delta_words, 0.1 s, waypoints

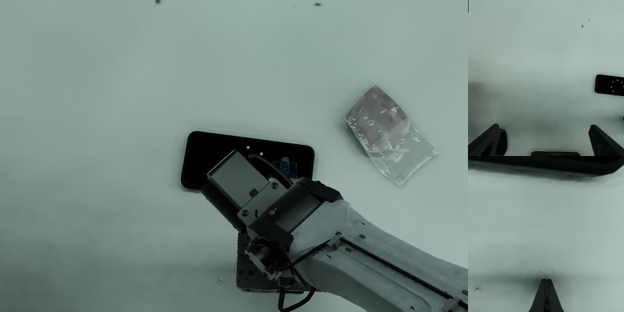R 55 776 120, 0 100 -1, 100 0 -4, 2. L -274 482 233, 2 89 45, 100 0 -3, 95. Camera 790, 0 94 33, 100 0 0

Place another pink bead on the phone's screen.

R left 6 up 37 away 28 tipaway 0 close 2 L right 0
